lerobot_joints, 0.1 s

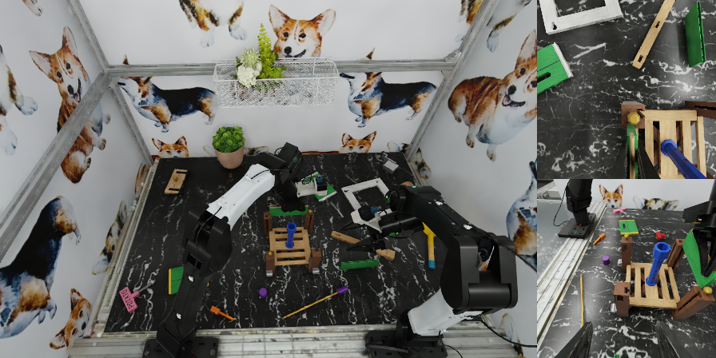R joints -2 90 63 -77 -65 -106, 238 -162 184, -7 90 -43, 100 8 0, 59. L joints -36 128 123 -66 24 48, 368 -53 153, -1 -50 -87, -100 -2 2, 8. Camera -130 61 891, 64 -1 -76, -3 -100 -1
{"right_j1.pos": -2.5, "right_j2.pos": 90.4, "right_j3.pos": 63.3, "right_j4.pos": -76.8, "right_j5.pos": -64.6, "right_j6.pos": -105.8, "right_grip.pos": 63, "left_j1.pos": -35.5, "left_j2.pos": 128.5, "left_j3.pos": 123.5, "left_j4.pos": -65.9, "left_j5.pos": 24.3, "left_j6.pos": 48.1, "left_grip.pos": 8}

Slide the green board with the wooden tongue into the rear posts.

{"right_j1.pos": -2.5, "right_j2.pos": 90.4, "right_j3.pos": 63.3, "right_j4.pos": -76.8, "right_j5.pos": -64.6, "right_j6.pos": -105.8, "right_grip.pos": 63, "left_j1.pos": -35.5, "left_j2.pos": 128.5, "left_j3.pos": 123.4, "left_j4.pos": -65.8, "left_j5.pos": 24.3, "left_j6.pos": 48.1, "left_grip.pos": 0}
